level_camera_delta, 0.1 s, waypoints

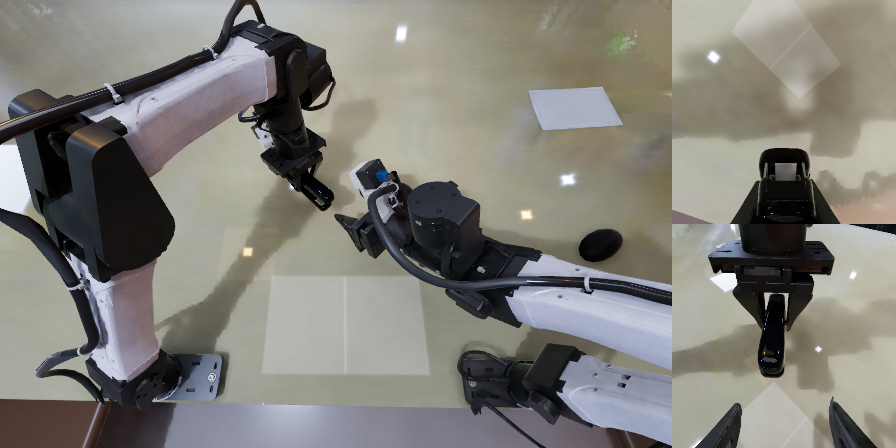R 25 428 222, -64 44 63, 71 2 71, 61. L -72 464 298, 7 99 -12, 71 3 71, 29. Camera 555, -1 91 40, 100 1 0

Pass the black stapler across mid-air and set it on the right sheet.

R497501498500500499499 L512490499501499498490
